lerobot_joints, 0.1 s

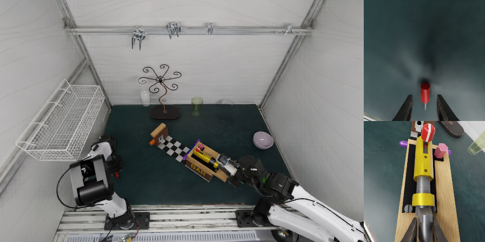R joints 49 39 38 -41 8 -15, 178 -143 179, 59 45 -67, 76 -59 27, 19. L joints 20 92 52 -52 -7 -12, 228 409 32, -7 11 -99, 52 -84 -13, 31. Camera -135 66 887, 64 -2 -76, -2 -100 1
{"right_j1.pos": 48.8, "right_j2.pos": 39.1, "right_j3.pos": 37.9, "right_j4.pos": -41.3, "right_j5.pos": 7.7, "right_j6.pos": -15.1, "right_grip.pos": 20, "left_j1.pos": 20.1, "left_j2.pos": 91.5, "left_j3.pos": 52.2, "left_j4.pos": -51.7, "left_j5.pos": -7.5, "left_j6.pos": -12.5, "left_grip.pos": 33}

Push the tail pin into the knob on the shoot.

{"right_j1.pos": 48.8, "right_j2.pos": 39.1, "right_j3.pos": 37.9, "right_j4.pos": -41.3, "right_j5.pos": 7.7, "right_j6.pos": -15.1, "right_grip.pos": 15, "left_j1.pos": 20.5, "left_j2.pos": 93.6, "left_j3.pos": 50.1, "left_j4.pos": -47.3, "left_j5.pos": -7.4, "left_j6.pos": -11.7, "left_grip.pos": 33}
